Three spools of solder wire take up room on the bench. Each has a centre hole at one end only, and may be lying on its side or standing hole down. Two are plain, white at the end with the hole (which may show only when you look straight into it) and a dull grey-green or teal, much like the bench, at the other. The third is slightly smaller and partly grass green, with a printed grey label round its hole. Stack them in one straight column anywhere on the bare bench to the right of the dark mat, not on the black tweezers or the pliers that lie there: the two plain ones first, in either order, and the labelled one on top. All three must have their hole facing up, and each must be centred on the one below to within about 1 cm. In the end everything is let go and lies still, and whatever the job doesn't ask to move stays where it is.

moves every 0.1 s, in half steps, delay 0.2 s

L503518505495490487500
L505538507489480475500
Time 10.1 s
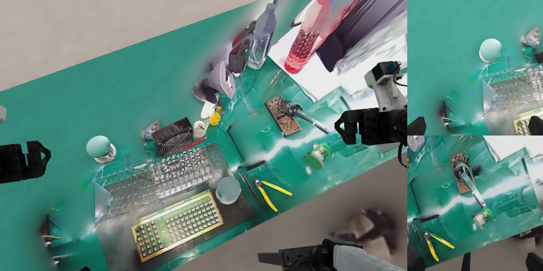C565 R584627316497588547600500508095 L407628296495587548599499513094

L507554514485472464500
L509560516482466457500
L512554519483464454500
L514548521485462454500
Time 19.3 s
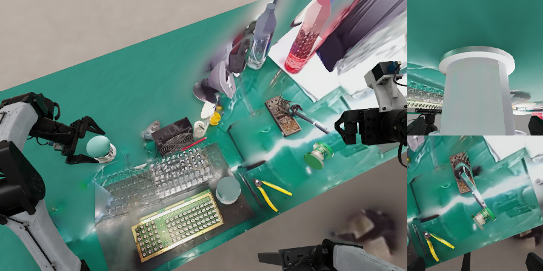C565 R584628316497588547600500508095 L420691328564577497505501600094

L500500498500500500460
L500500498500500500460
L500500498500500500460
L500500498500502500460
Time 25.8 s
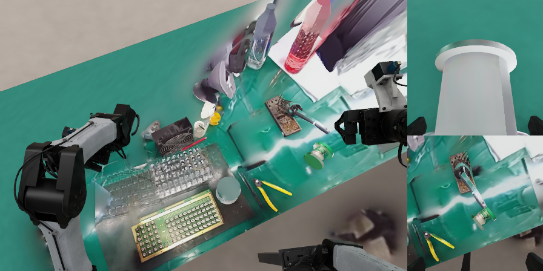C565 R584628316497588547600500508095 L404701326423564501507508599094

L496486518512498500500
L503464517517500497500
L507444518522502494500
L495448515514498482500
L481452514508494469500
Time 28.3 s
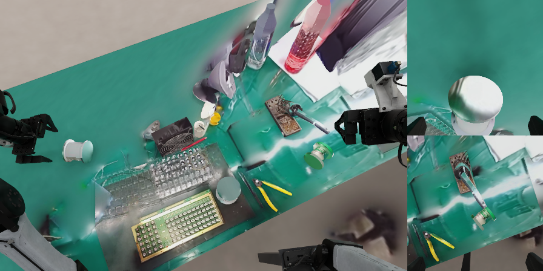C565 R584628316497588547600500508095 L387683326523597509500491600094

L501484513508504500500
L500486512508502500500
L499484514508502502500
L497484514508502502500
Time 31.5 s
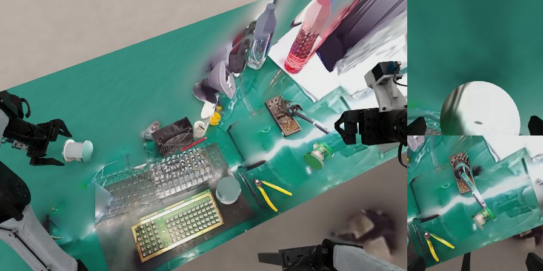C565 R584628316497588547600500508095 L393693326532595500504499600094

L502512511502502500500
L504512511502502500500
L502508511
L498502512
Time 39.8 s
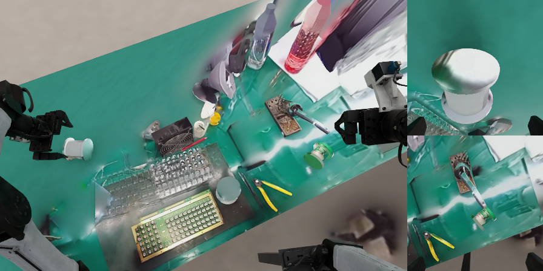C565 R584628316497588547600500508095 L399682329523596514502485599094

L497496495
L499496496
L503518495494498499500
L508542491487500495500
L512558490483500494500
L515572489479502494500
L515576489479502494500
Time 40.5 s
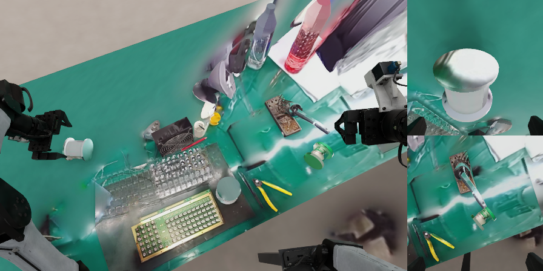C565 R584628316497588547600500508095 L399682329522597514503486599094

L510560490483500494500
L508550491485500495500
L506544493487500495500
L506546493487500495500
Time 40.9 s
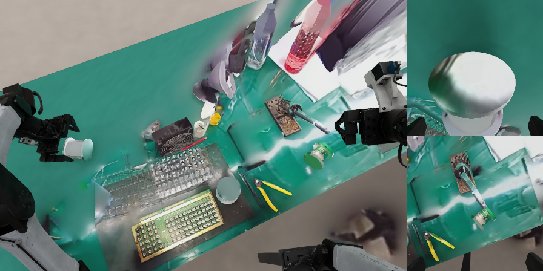C565 R584628316497588547600500508095 L401689328525597507504492600094

L508544493488500498500
L507540495488500498500
L507540495488500498500
L506544493488500498500
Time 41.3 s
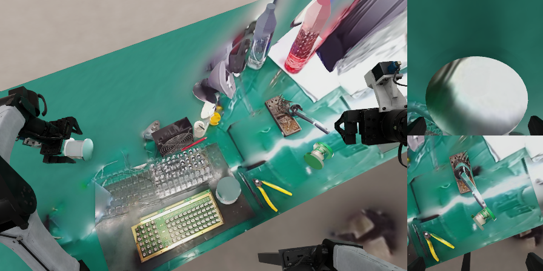C565 R584628316497588547600500508095 L402692328526597504504495600094

L503538495488500498500
L501530496492500498500
L501524496492500498500
L499522496492500498500
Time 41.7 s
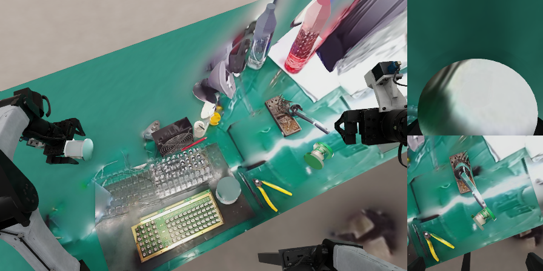C565 R584628316497588547600500508095 L403695328527596501505497600094

L499522496492500498500
L499522496492500498500
L499520496494500499500
L499520496494500499500
L499518496
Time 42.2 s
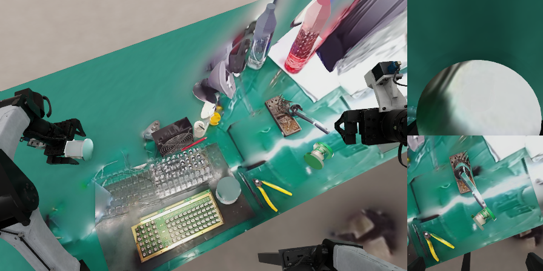C565 R584628316497588547600500508095 L403695328527596501505498600094

L499514496
L499514496
L499514496
L499514496
L499514496
L498512498
L498506498
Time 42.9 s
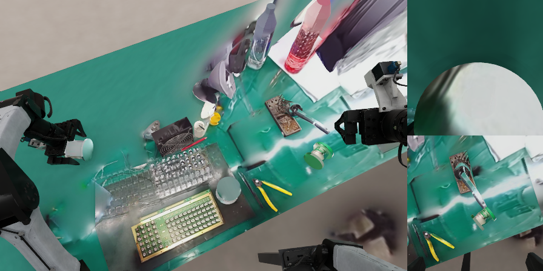C565 R584628316497588547600500508095 L403696327527596500505499600094

hold
hold
hold
L500498502500500500460
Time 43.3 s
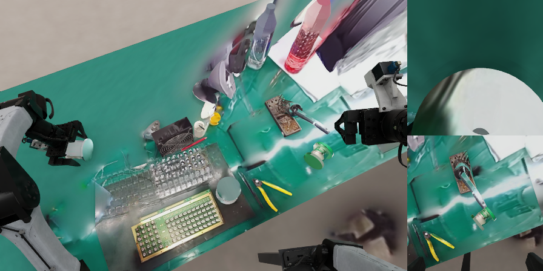C565 R584628316497588547600500508095 L403698327528596498505500600094

L500498502500500500460
L500498500500500500460
L500500498498500500460
L500500498498498500460
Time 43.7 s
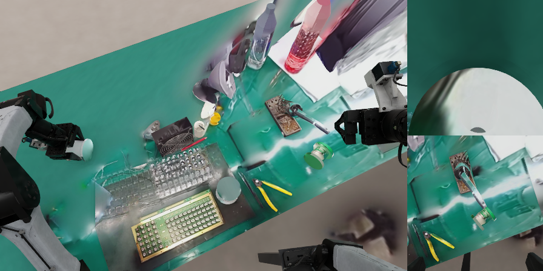C565 R584628316497588547600500508095 L403697327527596499505500600059

L500500498498500500460
hold
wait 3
L500478498504500501490
L500456498509498504490
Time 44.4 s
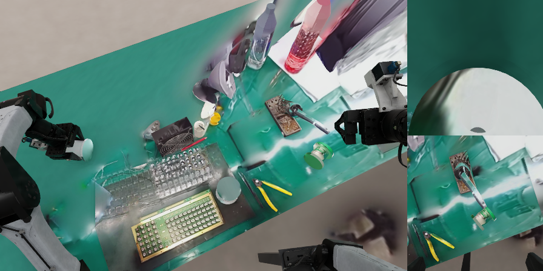C565 R584628316497588547600500508095 L403697327527596498505500600059

L500424500519500508490
L500392500527500510490
L499360504536500512490
L500340510542500513490
L503374507533500509490
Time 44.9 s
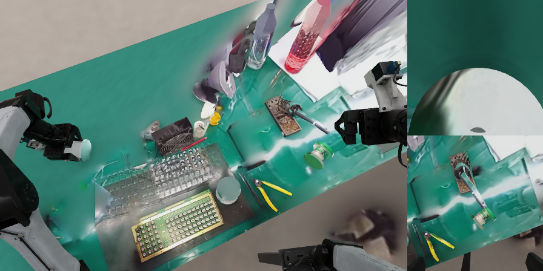C565 R584628316497588547600500508095 L402693326524597501505498600059

L504420501522500504490
L506458499512500500490
L504472501510500500490
L504472503510500500490
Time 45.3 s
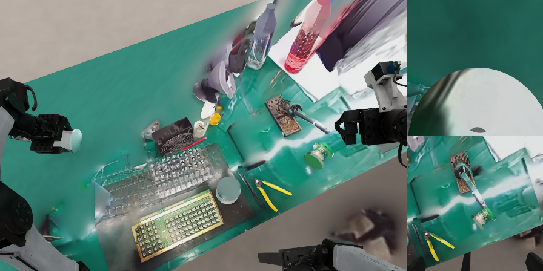C565 R584628316497588547600500508095 L402679328520597513506486599059

L504472503510500500490
L504472503510500500490
L504472503510500500490
L504472503510500500490
L504472503510500500490
L503472505510500500490
L503474507510500500490
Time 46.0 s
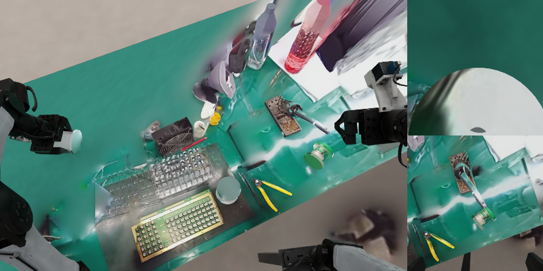C565 R584628316497588547600500508095 L402679327520597513506486599059

L503484507506500499490
L503494507
L503498507
L503498507
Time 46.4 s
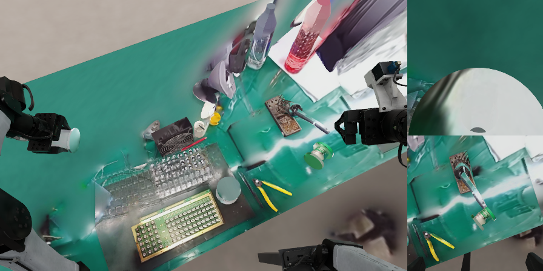C565 R584628316497588547600500508095 L402676327519597516506483598059

L503498507
L503498507
L503498507
L501498506
L501498506
L499500504
L499500504
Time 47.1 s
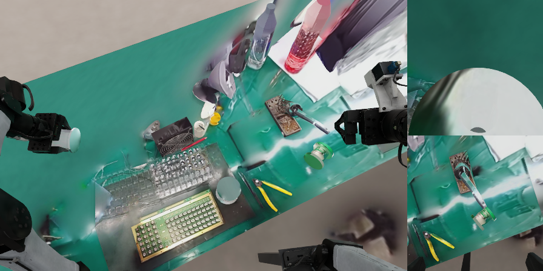C565 R584628316497588547600500508095 L402676327519597516506483598059

L499500504
L499500506
L523492519504510511490
L546484532504520521490
L566474544508530532490
L571464554510532539490
L538468541510520533490
L526468540511518533490
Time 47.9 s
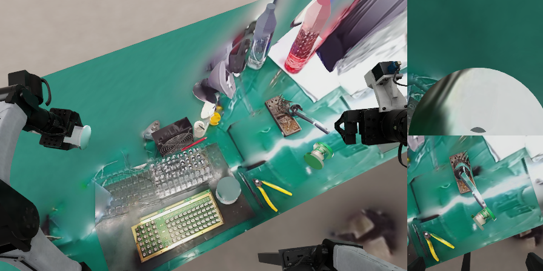C565 R584628316497588547600500508095 L415674331514598515522483596059

L527470538513516537490
L517474534511514535490
L537470538513518535490
L544466542515520536490
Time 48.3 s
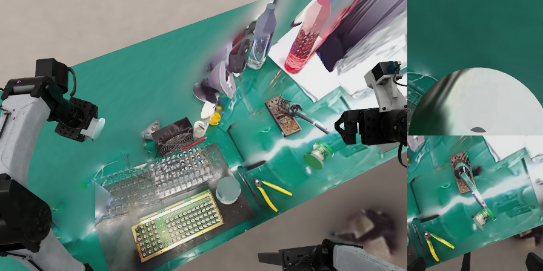C565 R584628316497588547600500508095 L421671335505598517533482592059

L533470539515516534490
L538470541517516534490
L540474541519516535490
L534474544519514535490
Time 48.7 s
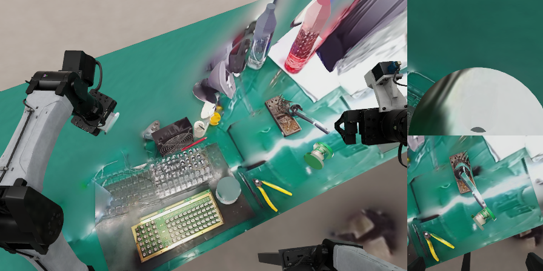C565 R584628316497588547600500508095 L432667338497597523547481586059

L543470550523516535490
L548468555528518534490
L544474554528516534490
L550476555528516534490
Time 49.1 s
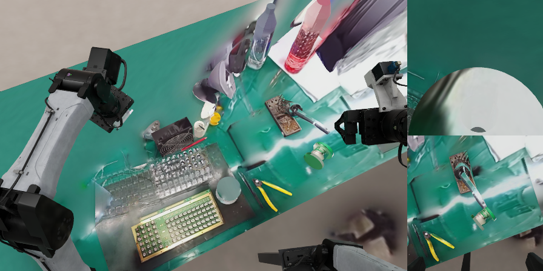C565 R584628316497588547600500508095 L443662341489594531559481578059

L553474558530514535490
L557472561533514536490
L561472558536514534490
L562470556536514532490
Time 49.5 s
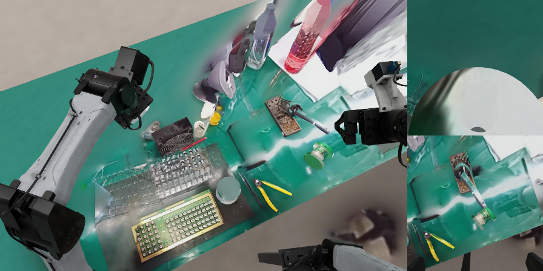C565 R584628316497588547600500508095 L453659343484591539569481570059

L563466558539512531490
L539470557534506525490
L542470556536504524490
L550470553538504524490
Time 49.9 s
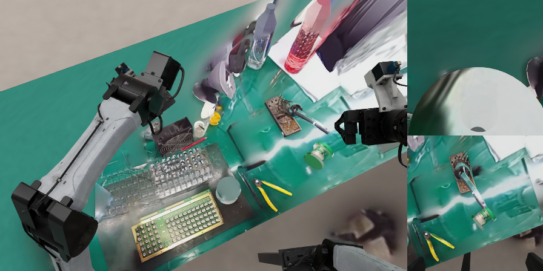C565 R584628316497588547600500508095 L466657345482585550578481560059

L565466552541506527490
L551468549536504522490
L560468547539504520490
L559468549541504519490
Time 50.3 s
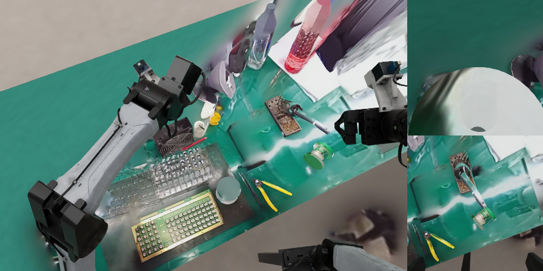C565 R584628316497588547600500508095 L476655347481579559583481552059

L567466551545504520490
L551468549541500517490
L560470547542500515490
L566468546546500514490
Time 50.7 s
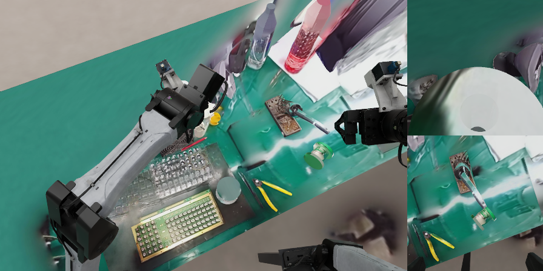C565 R584628316497588547600500508095 L486655348482572567588481543059

L576468548550500515490
L560470545545496511490
L563476542543496511490
L565480542545494509490
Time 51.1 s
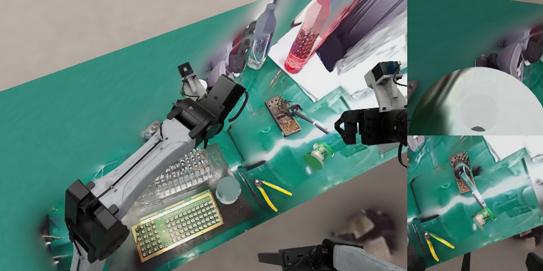C565 R584628316497588547600500508095 L498655350485564575592481535059

L575480542549494508490
L555476540545492507490
L561480531546492505490
L564480526546492504490
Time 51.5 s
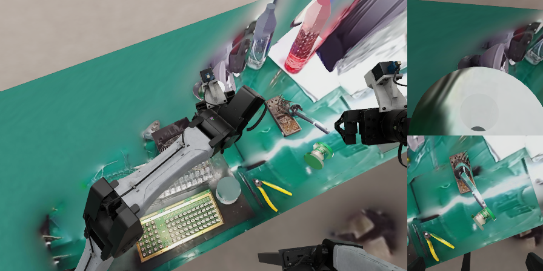C565 R584628316497588547600500508095 L509659351487556582594482528059

L571484523551490502490
L555484522542490503490
L555492511540490502490
L554490507543488501490
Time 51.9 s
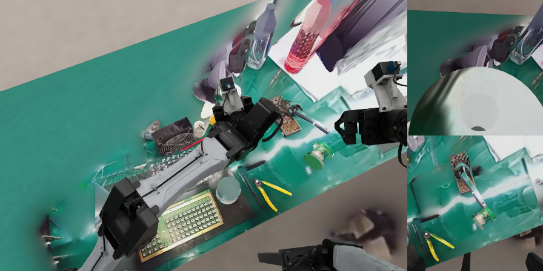C565 R584628316497588547600500508095 L520662351489547588596483521059

L561492502545486499490
L544488505542484496490
L539506498535486499490
L531514496533484499490
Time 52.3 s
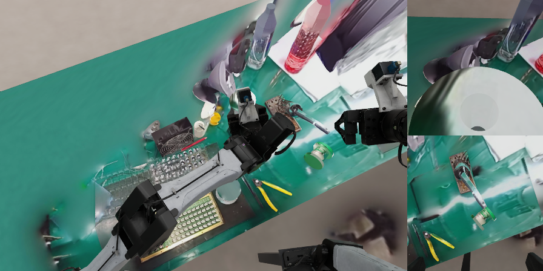C565 R584628316497588547600500508095 L530667350491538592597484516059

L530526494533482501490
L516548501526482503490
L505564505519482508490
L496558509515484507490
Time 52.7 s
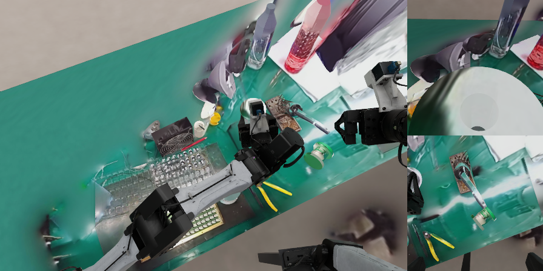C565 R584628316497588547600500508095 L537674347492532594598486513059

L489548514515482505490
L489540514518482504490
L494518517518484500490
L498502518519486498490
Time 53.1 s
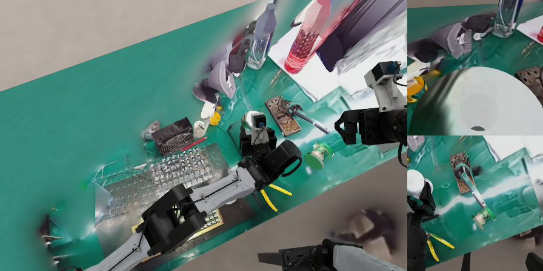C565 R584628316497588547600500508095 L538690346490534593599495512059

L499502516517488497490
L497508514515488499490
L494520511512488500490
L492530509512490502490
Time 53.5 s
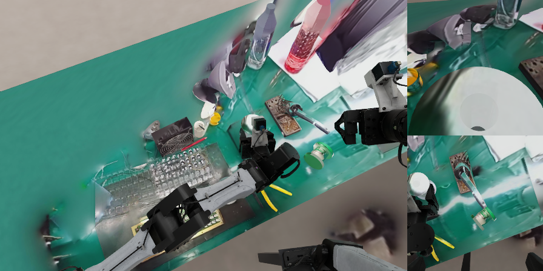C565 R584628316497588547600500508095 L539695346489535593599497512059

L490526508509490504490
L491522506509490504490
L492518507510490502490
L492514507510490502490
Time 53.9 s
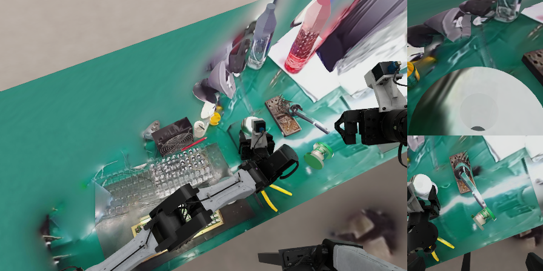C565 R584628316497588547600500508095 L539699346489536593599500512059

L492512507510492500490
L491518506510492502490
L491522504507492504490
L489528504507492504490
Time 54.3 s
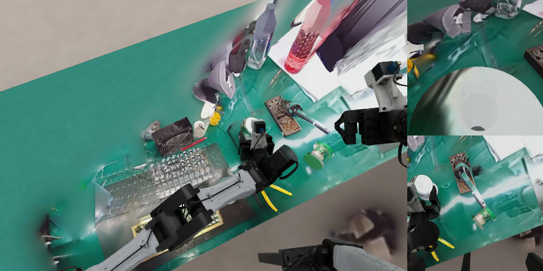C565 R584628316497588547600500508095 L539700346488536593599500512059

L489530504507492506490
L489530504507492506490
L491530504507492504490
L489530504507492506490
L489530504507492506490
L489530504507492506490
L489530504507492506490
L489530504507492506490
L489530504507492506490
L489530504507492506490
L487528501505494505490
L488528500503496507490
L488526500499498506490
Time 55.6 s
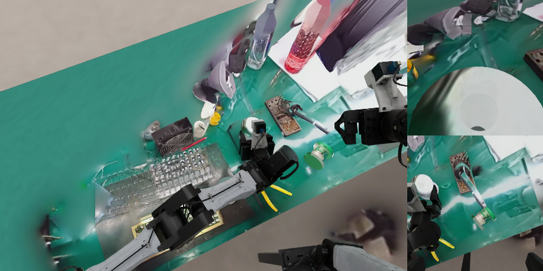C565 R584628316497588547600500508095 L539701347487533593599499514059

L488526500496498507490
L488526500496498507490
L488526500496498507490
L488526500497500505490
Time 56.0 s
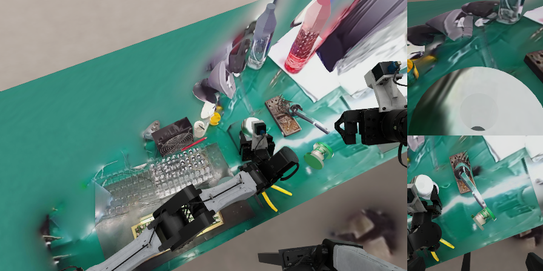C565 R584628316497588547600500508095 L539701347486532594599499515059

L488526500496500507490
L488526500496500507490
L488526500495500505490
L488526500495498505490
L488526500495498505490
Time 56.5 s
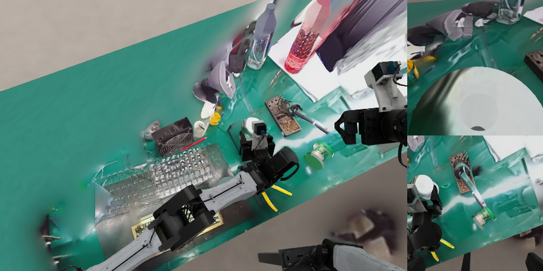C565 R584628316497588547600500508095 L539701347486531594599499515059

L488526500495500505490
L488526500495500505490
L488526500495500505490
L488526500495500505490
L488526500495500505537
L488526500495500505537
L488526500495500505530
L488526500495500505500
L488526500497500505500
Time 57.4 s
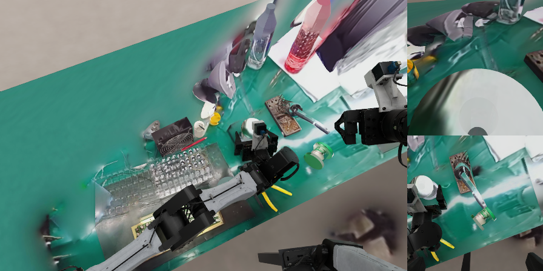C565 R584628316497588547600500508095 L539701347486531594599500515094

L488524500497500505500
L492516498
L500482490498502500500
L504452478500504498500
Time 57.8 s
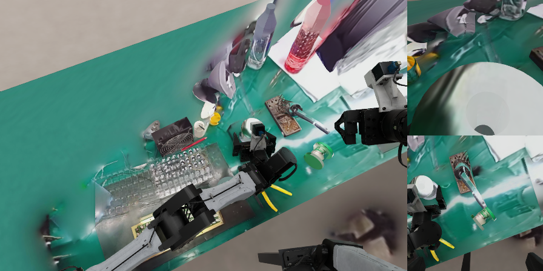C565 R584628316497588547600500508095 L538703347485532594599501515094

L506446479
R486512499495500505500 L510412473501506496500
R472526496491502512500 L510386469503506495500
R460538496486502518500 L512362464506508493500
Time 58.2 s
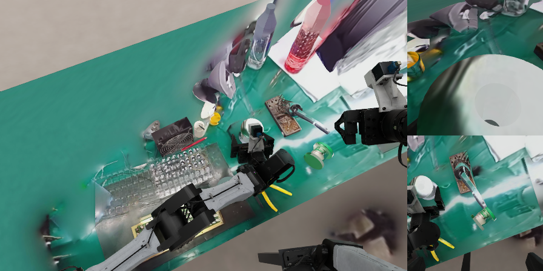C565 R584628316497588547600500508095 L536704345485533593599502515094

R466536497487502516500 L517370469506506489500
R460534498486504519500 L498376479502506492500
R453540498483506521500 L472390488496502497500
R444552496478506526500 L449394489491502502500
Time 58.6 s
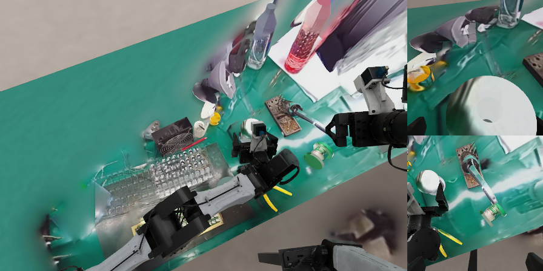C565 R580632315491590542600506507095 L537690341489533594599500512094

R455542499481506521500 L458408497492502500500
R455538499481508521500 L447412499489502502500
R452538496481508521500 L439420498487502503500
R444546492477508522500 L424426492482502507500
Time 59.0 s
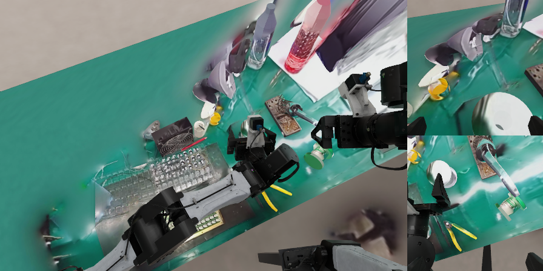C565 R573638314484593533599516504095 L531680341488536593599502512094

R454540495480508518500 L440432494485502503500
R454538495478508518500 L437430489485502503500
R452538494476510517500 L432436482483502503500
R445544491472510519500 L419442475480502506500
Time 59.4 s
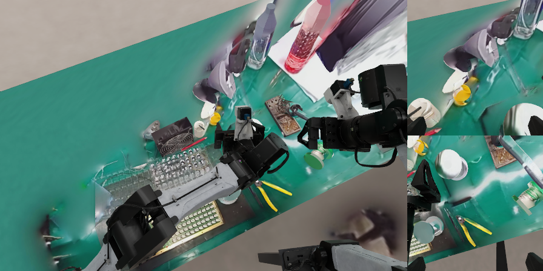C565 R567643313478594525597523500095 L521674341485541590599506513094

R455538491476508515500 L435444480485500503500
R455538489476510515500 L432444482485500503500
R453536488474510515500 L427450479483500503500
R446542487470510514500 L414454474478500506500
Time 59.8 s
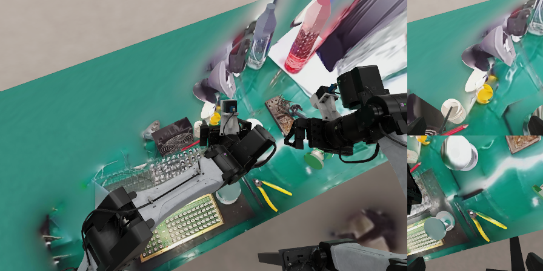C565 R560649312472595515596529494095 L510668339483548586599511514094

R455536489473508513500 L427454479483500503500
R456538485473510511500 L426452481484500501500
R455536482471512510500 L425456478483502503500
R447542481467512510500 L413460478479502504500
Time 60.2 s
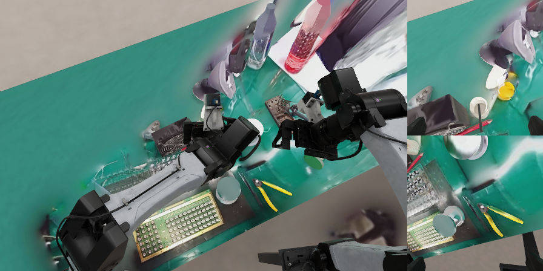C565 R554654311468595506594533488095 L499664338480554582598514515094

R459536483472510508500 L428460481483502503500
R459536483470510506500 L426458481484502501500
R457536481470512506500 L425462476482502500500
R450542477466510505500 L414464474479502502500
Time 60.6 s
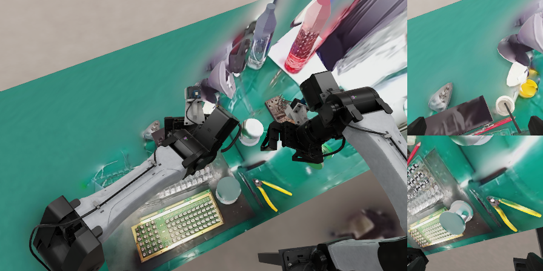C565 R547659309465594496592534480095 L487661337477560577597517516094

R459534479470510506500 L430466475484502501500
R459536479469510504500 L430464473484502501500
R458536477467512501500 L429466469482504498500
R450542473463512500500 L415466466480502498500
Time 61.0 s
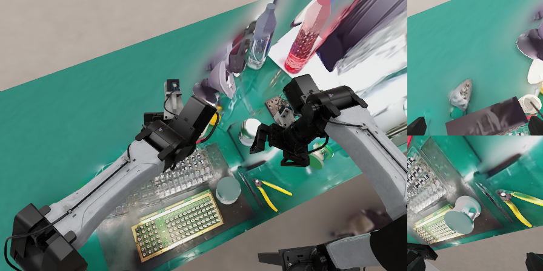C565 R540664308462592486590533472095 L474657336475566571597519517094

R460534477469510502500 L427468468484502499500
R462534478469512500500 L432464465484504497500
R460534477470512498500 L432468461482506496500
R452542474464512497500 L423468457480504496500
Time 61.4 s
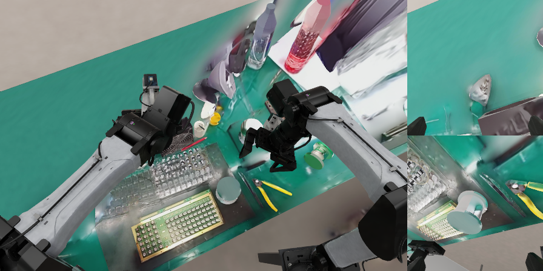C565 R534669306462589476589528465095 L462654335474571565596520518094

R460534475470510498500 L432470461484504497500
R462532478470510496500 L438468456485504495500
R458530477470512496500 L438468452483506492500
R452538476467512493500 L427466448483506492500
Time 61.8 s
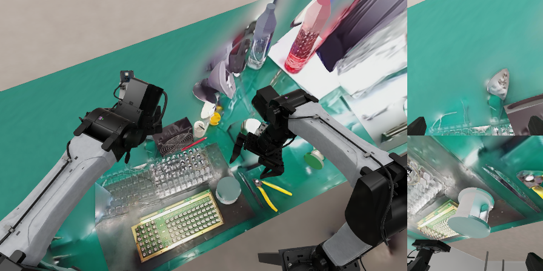C565 R528675304463586466588522458095 L451651332474576559596520518094

R459532479471510494500 L440466455487506493500
R474514486480508496500 L447464450489506492500
R488500491488506500500 L448466444488508489500
R495492493492506500500 L437462440486506487500
